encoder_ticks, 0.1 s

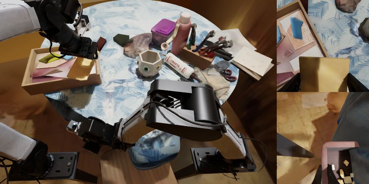R joints 80 132 67 21 6 6, 110 205 -46, 23 68 -70, 95 -33 0, 10. L joints -18 91 78 -49 0 -3, 370 190 175, 43 -14 -89, -27 -96 2, 80. Camera -84 8 558, 57 -4 -82, -4 -100 2
2957,3552,2805,2290,2122,2117,10,1847,3083,2930,1485,2049,2018,80

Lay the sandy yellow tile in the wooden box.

2958,3553,2803,2288,2126,2119,0,1944,3257,3142,1347,2075,2094,39
